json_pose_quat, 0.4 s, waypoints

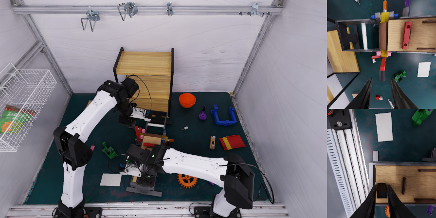R 121 18 120, 5 28 -96, 99 -14 1, 25. L 365 76 198, 9 -19 -98, -98 17 -12, 39. Camera -139 -67 873, 66 0 -75, -1 -100 0
{"right": {"position": [0.121, 0.018, 0.120], "rotation": [0.091, -0.746, -0.651, -0.110], "gripper": 0.025}, "left": {"position": [0.365, 0.076, 0.198], "rotation": [0.027, 0.637, -0.764, 0.102], "gripper": 0.039}}

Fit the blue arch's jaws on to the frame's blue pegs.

{"right": {"position": [0.121, 0.016, 0.119], "rotation": [0.087, -0.747, -0.651, -0.103], "gripper": 0.024}, "left": {"gripper": 0.040}}
